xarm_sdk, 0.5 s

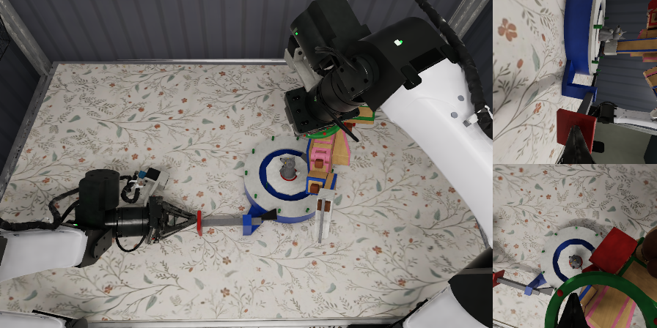R 345 -107 261, 40 14 -91, 34 -94 0, 0. L 233 105 66, 16 -93 -33, 3 -33 94, 0. Camera 3 4 709, 49 -2 -87, -1 -100 2
right.set_servo_cartesian([345.0, -107.1, 261.0, 179.9, -24.9, 19.9])
right.set_gripper_position(0)
left.set_servo_cartesian([232.5, 104.6, 66.1, 109.2, -1.4, 9.0])
left.set_gripper_position(0)

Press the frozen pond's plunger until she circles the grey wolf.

right.set_servo_cartesian([345.4, -106.8, 261.2, 179.9, -24.9, 19.9])
left.set_servo_cartesian([227.2, 38.5, 63.4, 108.9, -1.1, 8.1])
